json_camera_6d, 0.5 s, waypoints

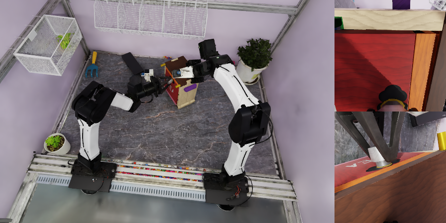R 86 -176 871, -49 1 87, -15 -99 -8, 0. L 7 -155 927, 88 -40 28, 4 -51 -86, 28. Camera 888, 2 -50 -87
{"right": {"position": [0.086, -0.176, 0.871], "rotation": [-0.857, 0.172, -0.486, -0.153, -0.985, -0.079], "gripper": 0.000}, "left": {"position": [0.007, -0.155, 0.927], "rotation": [-0.482, -0.762, 0.433, 0.040, -0.513, -0.858], "gripper": 0.028}}

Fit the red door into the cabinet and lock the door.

{"right": {"position": [0.086, -0.176, 0.871], "rotation": [-0.857, 0.173, -0.485, -0.154, -0.985, -0.078], "gripper": 0.000}, "left": {"position": [0.007, -0.156, 0.923], "rotation": [-0.476, -0.768, 0.428, 0.053, -0.511, -0.858], "gripper": 0.000}}
